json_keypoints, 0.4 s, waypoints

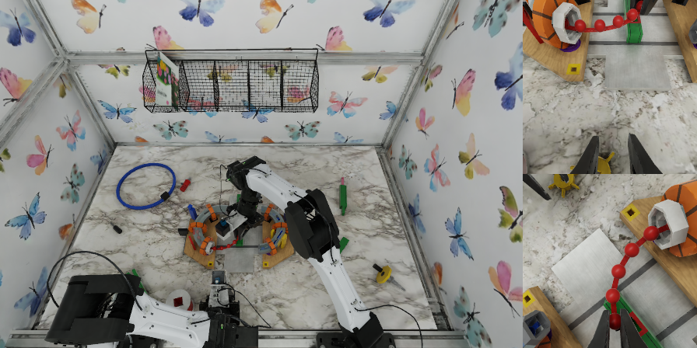R 296 9 65, -40 25 -88, 63 77 -7, 12. L 128 45 39, 78 0 -62, 0 -100 1, 29. Camera -122 -60 883, 63 0 -78, 0 -100 0
{"right": {"points": [344.3, -20.8, 171.2, 286.3, -3.7, 66.3, 306.6, 21.2, 64.1]}, "left": {"points": [34.5, 45.0, 113.7, 128.4, 20.5, 39.1, 128.3, 69.2, 38.8]}}

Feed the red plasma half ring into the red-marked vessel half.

{"right": {"points": [326.8, -24.5, 169.8, 275.6, 2.4, 63.7, 297.3, 22.4, 62.4]}, "left": {"points": [34.7, 45.2, 113.9, 128.7, 20.5, 39.4, 128.6, 69.5, 39.1]}}
